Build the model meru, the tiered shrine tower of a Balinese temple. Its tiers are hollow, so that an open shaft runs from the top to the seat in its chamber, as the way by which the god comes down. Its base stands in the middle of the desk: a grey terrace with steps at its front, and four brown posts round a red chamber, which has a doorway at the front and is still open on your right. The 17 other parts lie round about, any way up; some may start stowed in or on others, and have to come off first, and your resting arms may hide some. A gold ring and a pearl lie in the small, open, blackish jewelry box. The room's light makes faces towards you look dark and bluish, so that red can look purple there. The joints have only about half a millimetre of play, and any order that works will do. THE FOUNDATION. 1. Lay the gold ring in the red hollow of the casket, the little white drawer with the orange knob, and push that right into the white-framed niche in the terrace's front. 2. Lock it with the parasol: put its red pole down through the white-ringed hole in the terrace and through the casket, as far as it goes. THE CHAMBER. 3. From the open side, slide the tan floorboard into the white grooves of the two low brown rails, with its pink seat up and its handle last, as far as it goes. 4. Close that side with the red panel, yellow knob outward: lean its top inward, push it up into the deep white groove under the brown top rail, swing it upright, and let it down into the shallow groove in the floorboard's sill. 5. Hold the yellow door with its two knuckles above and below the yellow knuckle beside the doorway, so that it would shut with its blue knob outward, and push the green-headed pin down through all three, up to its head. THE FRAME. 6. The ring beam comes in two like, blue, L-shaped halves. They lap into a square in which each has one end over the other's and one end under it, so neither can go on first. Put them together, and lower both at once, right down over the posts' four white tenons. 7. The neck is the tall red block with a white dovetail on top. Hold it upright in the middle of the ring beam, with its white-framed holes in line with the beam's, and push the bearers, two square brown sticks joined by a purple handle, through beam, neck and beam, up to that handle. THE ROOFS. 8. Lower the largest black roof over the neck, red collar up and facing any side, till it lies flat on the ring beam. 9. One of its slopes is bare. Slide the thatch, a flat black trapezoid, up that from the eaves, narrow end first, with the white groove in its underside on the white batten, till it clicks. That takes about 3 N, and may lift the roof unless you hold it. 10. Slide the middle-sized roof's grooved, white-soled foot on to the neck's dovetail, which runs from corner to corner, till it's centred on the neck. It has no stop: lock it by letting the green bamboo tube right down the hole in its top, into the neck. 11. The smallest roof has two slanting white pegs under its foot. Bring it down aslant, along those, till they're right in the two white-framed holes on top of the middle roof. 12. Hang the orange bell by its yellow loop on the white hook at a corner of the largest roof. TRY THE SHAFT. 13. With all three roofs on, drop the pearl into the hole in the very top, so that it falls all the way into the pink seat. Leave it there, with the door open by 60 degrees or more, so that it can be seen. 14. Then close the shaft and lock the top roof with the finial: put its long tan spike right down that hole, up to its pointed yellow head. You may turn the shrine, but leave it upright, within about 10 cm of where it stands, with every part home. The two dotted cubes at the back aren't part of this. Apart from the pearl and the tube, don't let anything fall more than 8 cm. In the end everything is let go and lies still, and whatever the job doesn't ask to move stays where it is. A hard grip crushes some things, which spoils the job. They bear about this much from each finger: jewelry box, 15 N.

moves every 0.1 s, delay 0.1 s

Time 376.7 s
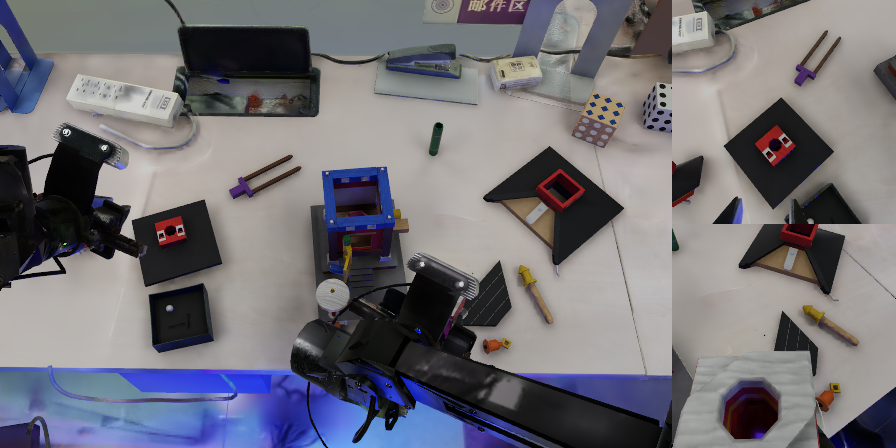C562 R529681320546561564585491448040 L434663347524574563589508456028

R498489501486495497490 L512517526495512504508
R497494501486494498490 L512519527495512504507
R496497501486494499490 L512520526495511503500
R494498502486494500490 L512523523495511503505
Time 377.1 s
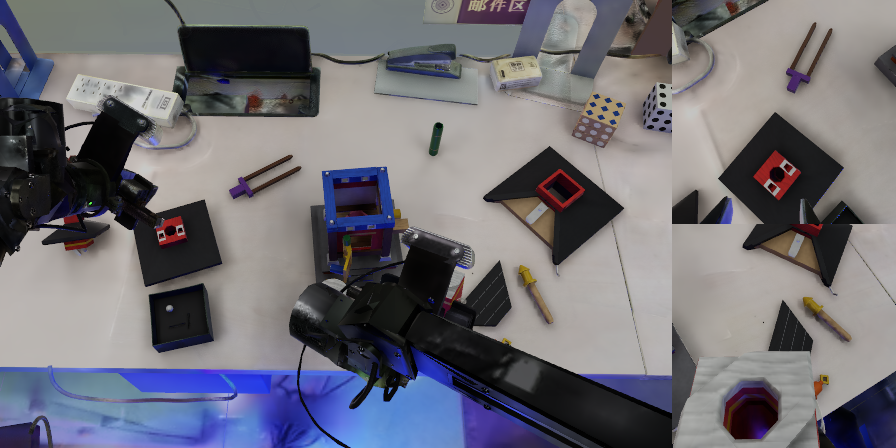C562 R528678321543571556588482455040 L438670359528579554582509444035

R493498502487493501490 L513524522495511502505
R493499502488492501490 L512525521495511502500
R492499503488491502490 L513526519495511502500
R491499504488491503490 L513527518496511502500
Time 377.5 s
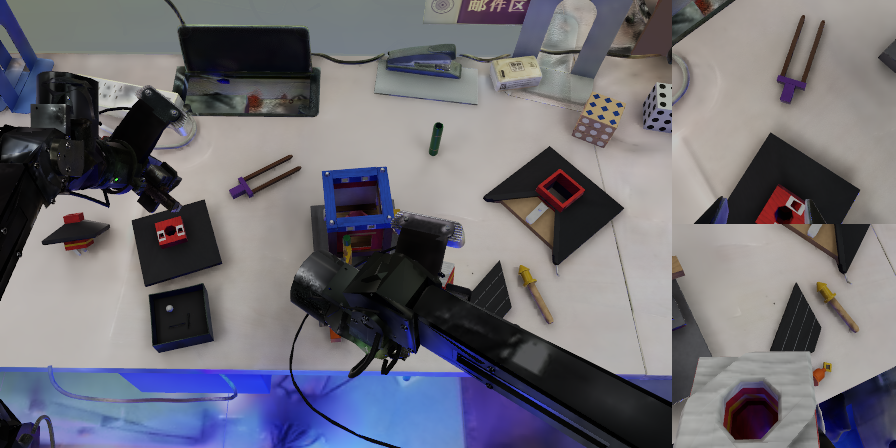C562 R525677322536580547592478466040 L442680368532583545574508433039

R491499503489491503490 L512528517496510502500
R490499503490490504490 L513529515496510501500
R489498504490489505490 L513530514496510501500
R488498505491489505490 L513530512496510500500
